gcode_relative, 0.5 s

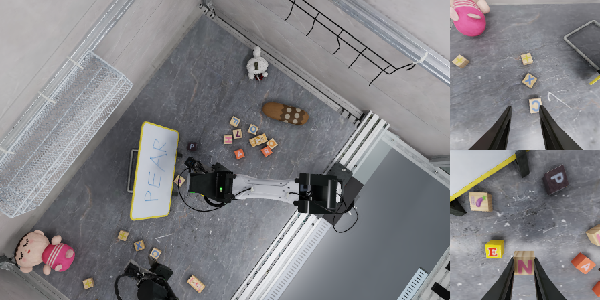R 353 -92 52, 24 2 -97, 4 -100 -1, 29. L 348 261 81, 66 0 -76, 0 -100 0, 44. Camera 321 -123 1210, 5 -6 -100, -80 -60 0

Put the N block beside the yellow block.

T1 G91 G1 X-0.7 Y6.6 Z-15.9 A0.0 B-0.3 C-0.4 S24.9
T2 G91 G1 X0.0 Y0.0 Z0.0 A0.0 B0.0 C0.0 S44.2
